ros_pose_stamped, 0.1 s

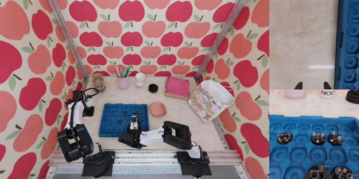R 231 79 44, 93 0 -36, 0 -100 1, 16. L 258 395 113, 24 0 -97, -2 -100 0, 26. Camera -128 80 875, 63 0 -78, 0 -100 0
right_pose: {position: {x: 0.2305, y: 0.0786, z: 0.0443}, orientation: {x: 0.825, y: 0.004, z: 0.565, w: 0.002}}
right_gripper: {position: 0.0160}
left_pose: {position: {x: 0.2584, y: 0.3950, z: 0.1135}, orientation: {x: 0.993, y: -0.009, z: 0.119, w: 0.001}}
left_gripper: {position: 0.0261}

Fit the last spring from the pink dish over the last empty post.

right_pose: {position: {x: 0.2304, y: 0.0780, z: 0.0367}, orientation: {x: 0.826, y: 0.006, z: 0.564, w: 0.011}}
right_gripper: {position: 0.0104}
left_pose: {position: {x: 0.2585, y: 0.3951, z: 0.1135}, orientation: {x: 0.993, y: -0.009, z: 0.119, w: 0.001}}
left_gripper: {position: 0.0262}
